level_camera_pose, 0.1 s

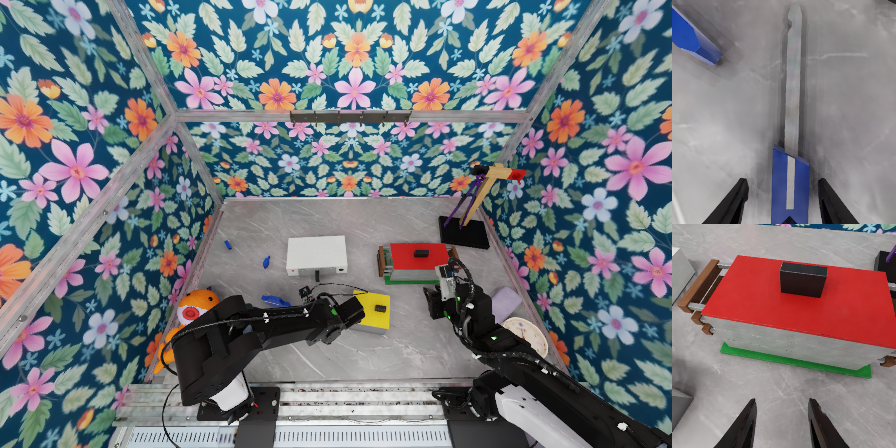R 290 699 317, -17 57 80, 98 0 21, 36. L -61 782 242, -22 91 35, 87 2 50, 52. Camera 804, 0 77 63, 100 0 0
R573675329483557580598500521036 L485695310478591535587502550052

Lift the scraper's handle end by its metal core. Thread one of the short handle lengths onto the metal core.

R570671328482558580598500522046 L484684310478591536587501550052
